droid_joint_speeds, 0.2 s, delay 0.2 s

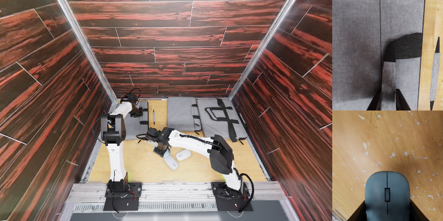R joints 63 123 102 -60 0 1, 205 96 76, 7 13 -99, 88 -48 0, 56. L joints 0 131 105 -45 10 -9, 515 280 44, 31 -17 -93, 9 -97 20, 19. Camera -46 59 801, 63 0 -78, -1 -100 -1

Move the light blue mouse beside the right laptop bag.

[-0.13, -0.48, -0.75, 0.24, 0.03, 0.11, 0.46, 0.00, 0.00, 0.00, 0.00, 0.00, 0.00, 1.00]
